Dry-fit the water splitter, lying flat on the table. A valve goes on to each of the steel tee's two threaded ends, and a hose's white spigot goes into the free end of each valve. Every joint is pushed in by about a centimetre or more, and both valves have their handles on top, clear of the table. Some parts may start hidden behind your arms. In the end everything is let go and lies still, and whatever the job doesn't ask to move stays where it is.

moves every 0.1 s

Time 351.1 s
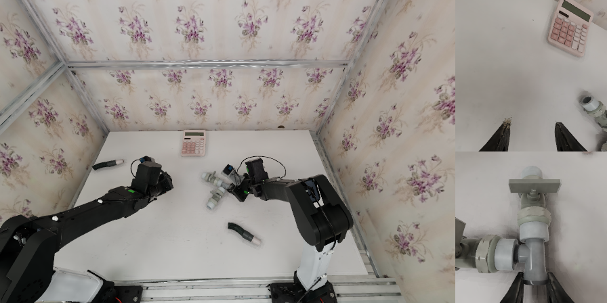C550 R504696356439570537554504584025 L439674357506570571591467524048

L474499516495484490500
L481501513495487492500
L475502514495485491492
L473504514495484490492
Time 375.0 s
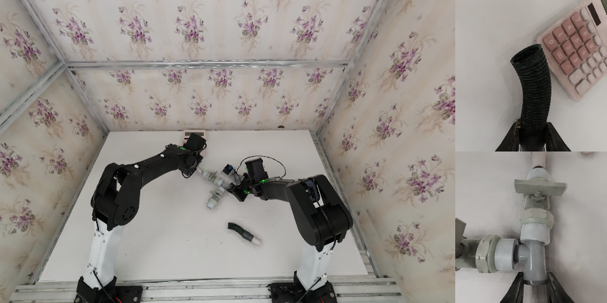C550 R503696356438570537554504584025 L461688388492584553561462569028

L501501499
L500502499
L500502499
hold
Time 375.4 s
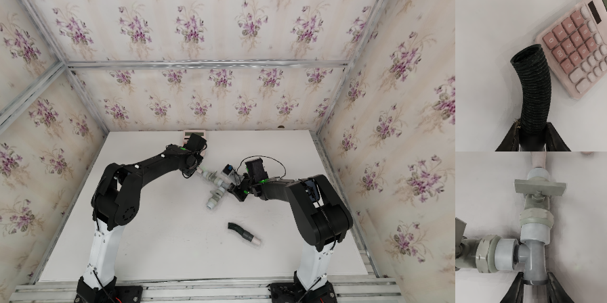C550 R504696356438570537554504584025 L461688388492584553561462569028

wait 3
L502500499
L504500498500501500490
L507500497
L508501495500502500490
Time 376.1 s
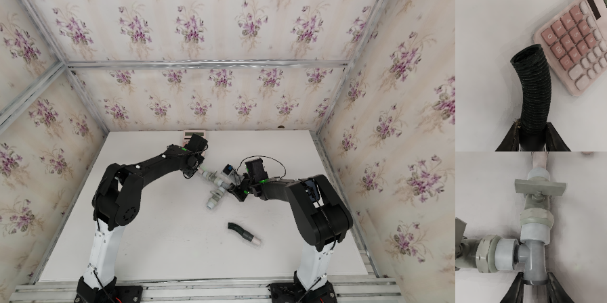C550 R504696356438570536554504584025 L463688387493584553562462569028

L507501495
L506501496
L503500497
L501500497500500500490
